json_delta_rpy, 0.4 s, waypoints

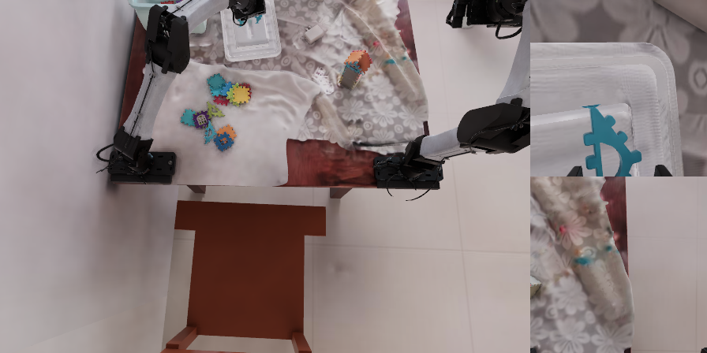R 280 -447 302, 46 -1 -89, 1 -100 2, 95. L 540 67 34, 46 -30 -84, 4 -93 35, 43. Camera -272 11 917, 26 2 -97, 3 -100 -1

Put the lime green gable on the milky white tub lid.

{"right": {"position": {"x": 0.0, "y": 0.1, "z": 0.1}}, "left": {"position": {"x": 9.1, "y": -1.9, "z": 3.7}, "rotation": {"roll": -1.2, "pitch": -1.9, "yaw": 0.1}}}
